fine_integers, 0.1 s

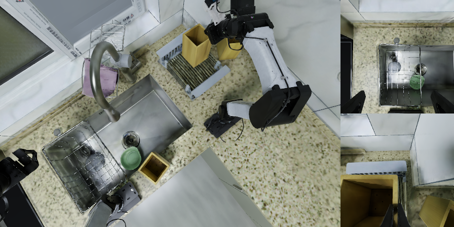R 315 -418 220, 65 2 -76, 0 -100 -4, 7. L 270 357 317, 45 1 -89, 0 -100 -1, 95. Camera 39 -16 822, 16 -12 -98, -61 -79 0
31484,-41781,22049,-29188,252,-10731,744,27019,35727,31733,-30462,-20,-7331,9460

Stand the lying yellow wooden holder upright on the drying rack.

33393,-42239,23817,-28820,-178,-12180,0,27012,35727,31738,-30462,-21,-7331,9460
